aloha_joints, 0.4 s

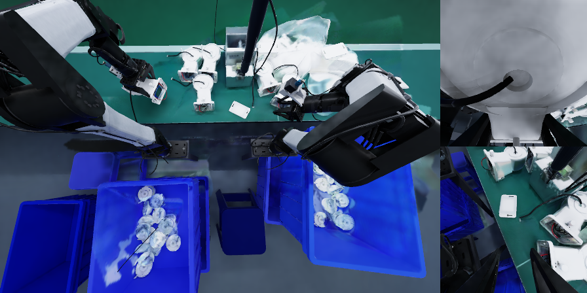R joints -43 65 38 -78 -40 -113, 149 -238 108, 29 61 -73, 90 -43 0, 49. L joints 15 90 66 -71 10 -54, 245 283 105, -4 -19 -98, 93 -36 3, 65. Camera -84 3 569, 17 -1 -99, -2 -100 0
[0.256, 1.568, 1.148, -1.247, 0.182, -0.946, 0.69, -0.746, 1.142, 0.656, -1.353, -0.703, -1.969, 0.52]

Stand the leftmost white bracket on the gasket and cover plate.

[0.240, 1.547, 1.166, -1.320, 0.173, -0.953, 0.48, -0.746, 1.142, 0.656, -1.353, -0.702, -1.969, 0.53]
